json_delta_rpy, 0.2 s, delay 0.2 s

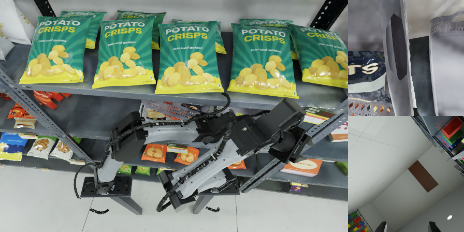R 11 -438 358, -11 -87 -47, 65 -43 63, 39. L 271 -225 184, 88 -15 -46, -22 -97 -10, 3. Camera -197 -61 865, 55 0 -84, -1 -100 -1

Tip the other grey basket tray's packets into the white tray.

{"right": {"grip": 0.43}, "left": {"position": {"x": 24.1, "y": -4.7, "z": -1.2}, "rotation": {"roll": -1.6, "pitch": -3.5, "yaw": 0.6}, "grip": 0.00}}
